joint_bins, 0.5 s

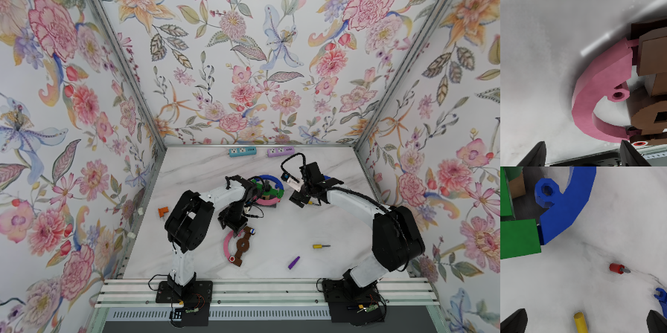R joints 23 93 63 -26 4 -37, 379 -153 102, 52 15 -84, 76 -54 38, 91. L joints -36 112 78 -79 0 1, 211 148 53, -30 22 -93, -61 -79 1, 56. Camera -128 70 892, 63 -1 -77, -1 -100 0

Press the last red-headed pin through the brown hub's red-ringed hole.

107 141 122 166 114 183 248 128 128 128 128 128 128 152
